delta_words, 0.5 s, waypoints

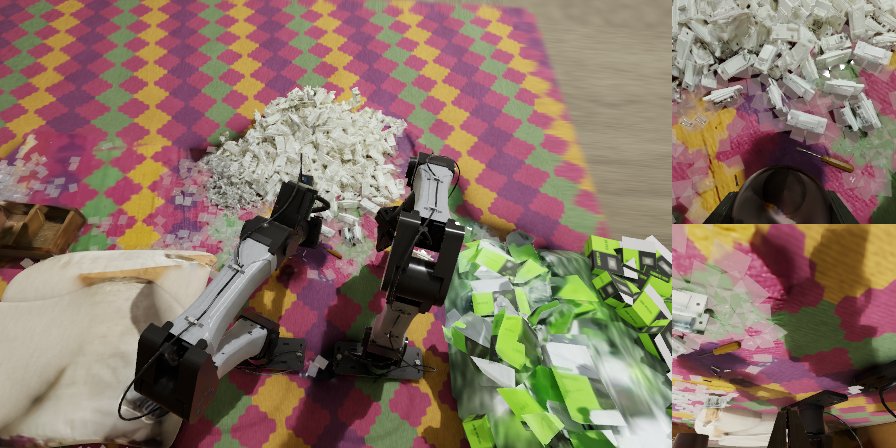R 123 793 403, -40 90 -19, 47 2 -88, 3. L -57 759 442, 13 80 59, 98 1 -22, 51. Camera 907, 2 86 51, 100 -2 0

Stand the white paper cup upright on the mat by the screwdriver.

R left 9 up 1 near 4 tipnear 3 cw 6 tipleft 3 close 3 L right 33 down 24 near 48 cw 28 close 2
